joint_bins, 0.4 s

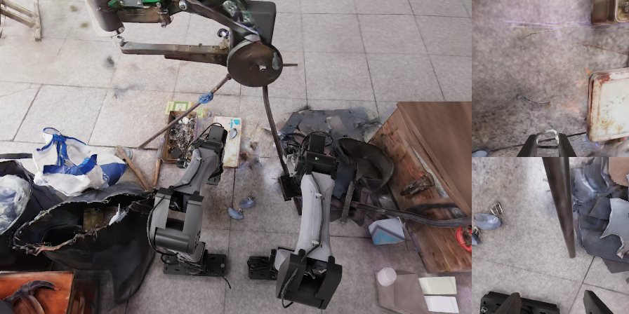R joints -11 71 65 -77 -3 -26, 213 -161 167, 13 3 -99, 28 -96 1, 57. L joints -10 89 59 -52 -4 -92, 291 106 77, 15 6 -99, 98 -12 14, 21. Camera -96 10 965, 46 1 -89, 5 -100 1

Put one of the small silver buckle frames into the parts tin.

146 129 119 135 130 118 157 152 141 141 139 132 152 0
